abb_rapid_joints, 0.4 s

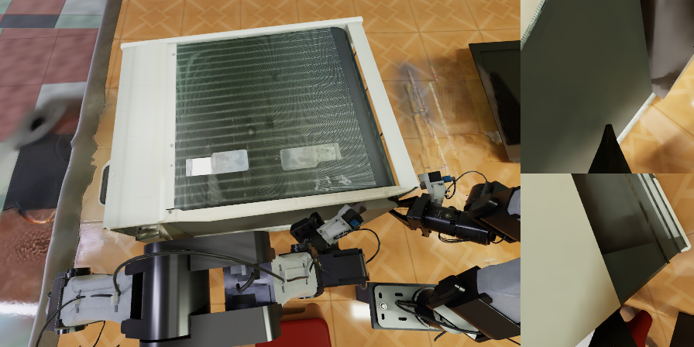R joints -36 118 25 -4 -50 -13, 212 -305 257, 39 67 -63, -27 -58 -77, 0. L joints -82 142 76 0 -47 -20, 187 -124 242, 76 -16 -63, -55 -67 -50, 0. Camera 54 0 887, 36 2 -93, 3 -100 -1
T_ROB_R: MoveAbsJ [-36.4,118.3,25.1,-4.1,-50.2,-12.8], vmax, fine, tool0;
T_ROB_R: g_MoveTo 0.0;
T_ROB_L: MoveAbsJ [-81.7,141.9,75.8,-0.4,-47.2,-19.9], vmax, fine, tool0;
T_ROB_L: g_MoveTo 0.0;

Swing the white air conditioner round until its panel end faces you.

T_ROB_R: MoveAbsJ [-36.4,118.4,25.3,-4.5,-50.1,-13.0], vmax, fine, tool0;
T_ROB_L: MoveAbsJ [-81.2,141.3,75.8,-0.7,-48.8,-19.7], vmax, fine, tool0;
